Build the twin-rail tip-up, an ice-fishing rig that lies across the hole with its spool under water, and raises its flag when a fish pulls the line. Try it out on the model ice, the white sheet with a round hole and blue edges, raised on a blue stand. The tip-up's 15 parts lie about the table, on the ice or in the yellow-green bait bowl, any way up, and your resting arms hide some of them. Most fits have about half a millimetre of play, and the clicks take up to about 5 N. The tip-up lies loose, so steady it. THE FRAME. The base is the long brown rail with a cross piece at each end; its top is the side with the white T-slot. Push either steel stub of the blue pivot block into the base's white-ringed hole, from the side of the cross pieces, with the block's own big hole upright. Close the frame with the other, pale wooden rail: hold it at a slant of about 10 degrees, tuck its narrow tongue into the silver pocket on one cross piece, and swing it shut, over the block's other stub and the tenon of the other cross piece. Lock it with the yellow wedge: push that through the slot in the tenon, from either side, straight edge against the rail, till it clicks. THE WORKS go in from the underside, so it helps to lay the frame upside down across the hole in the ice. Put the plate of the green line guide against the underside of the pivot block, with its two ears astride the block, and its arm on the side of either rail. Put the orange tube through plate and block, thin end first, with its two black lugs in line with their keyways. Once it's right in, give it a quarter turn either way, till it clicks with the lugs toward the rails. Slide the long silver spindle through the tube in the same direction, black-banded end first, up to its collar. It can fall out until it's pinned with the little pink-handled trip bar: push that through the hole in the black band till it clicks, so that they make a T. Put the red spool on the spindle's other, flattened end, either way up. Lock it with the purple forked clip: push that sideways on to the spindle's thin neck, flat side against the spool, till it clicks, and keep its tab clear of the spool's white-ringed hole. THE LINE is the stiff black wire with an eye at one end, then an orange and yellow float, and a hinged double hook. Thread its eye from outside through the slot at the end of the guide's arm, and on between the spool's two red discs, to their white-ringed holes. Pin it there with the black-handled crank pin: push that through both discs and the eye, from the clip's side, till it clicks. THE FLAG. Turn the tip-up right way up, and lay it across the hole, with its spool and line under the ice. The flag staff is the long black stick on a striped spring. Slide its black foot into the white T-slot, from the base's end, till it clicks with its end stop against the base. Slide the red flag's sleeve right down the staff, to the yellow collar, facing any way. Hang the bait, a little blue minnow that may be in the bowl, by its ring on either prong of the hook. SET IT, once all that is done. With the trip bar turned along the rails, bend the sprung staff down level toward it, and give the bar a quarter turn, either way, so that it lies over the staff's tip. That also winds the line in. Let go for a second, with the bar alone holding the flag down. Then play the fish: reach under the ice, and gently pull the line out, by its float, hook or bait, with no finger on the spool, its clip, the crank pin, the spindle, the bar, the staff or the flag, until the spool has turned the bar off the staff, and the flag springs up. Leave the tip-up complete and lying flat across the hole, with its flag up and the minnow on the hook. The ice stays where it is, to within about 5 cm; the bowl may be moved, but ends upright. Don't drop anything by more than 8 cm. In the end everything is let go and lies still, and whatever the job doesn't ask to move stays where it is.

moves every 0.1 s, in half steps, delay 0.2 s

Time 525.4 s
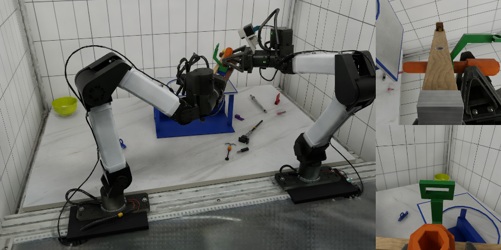C529 R529589532403508525524496597042 L524601512530498595522403491024

L498522502497500505490
L498520502497500505490
L498520500497500505490
L498520500497500505490
L498520500497500505490
L498520500497500505490
L498520500497500505490
L498520500497500505490
L500516500
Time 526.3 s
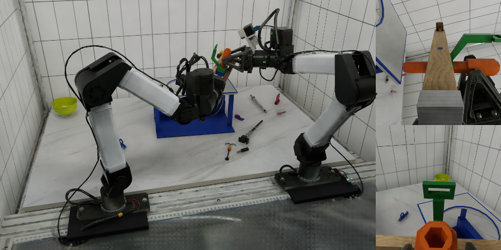C529 R529589532403508525524496597042 L524601512529498596523403491024

L500510500
L502504500
hold
hold
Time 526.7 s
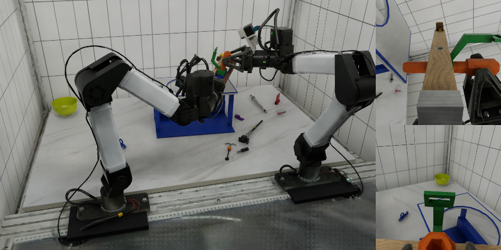C529 R529589532403508525524496597042 L524603512529500596524403492024

hold
hold
hold
hold
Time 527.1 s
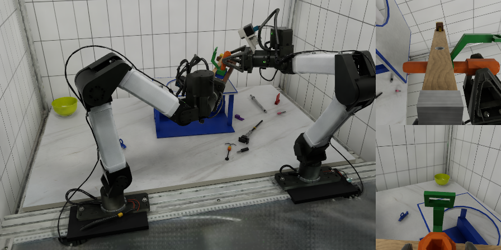C529 R529589532403508525524496597042 L524603512529500596524403492024

hold
hold
hold
hold
